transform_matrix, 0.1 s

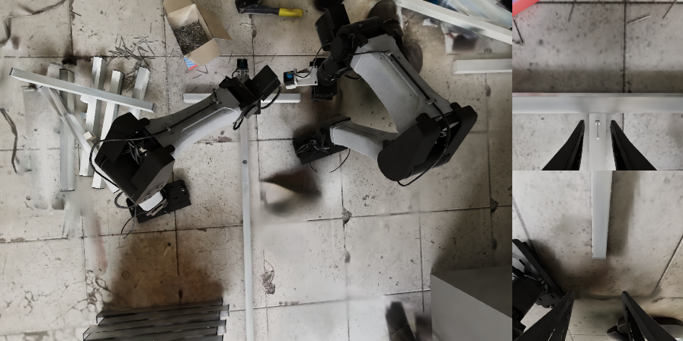R 163 -301 92, -1 -1 -100, 95 -31 -1, 65. L 209 -77 46, 33 -11 -94, -31 -95 0, 36. Camera -2 5 708, -3 -7 -100, -33 -94 8
right matrix: 0.311 0.950 -0.007 0.163 0.950 -0.311 -0.005 -0.301 -0.007 -0.005 -1.000 0.092; gripper: 0.065
left matrix: 0.892 -0.308 0.331 0.209 -0.289 -0.951 -0.108 -0.077 0.348 0.001 -0.937 0.046; gripper: 0.036

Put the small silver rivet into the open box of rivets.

right matrix: 0.311 0.950 -0.008 0.163 0.950 -0.311 -0.005 -0.301 -0.008 -0.006 -1.000 0.092
left gripper: 0.031
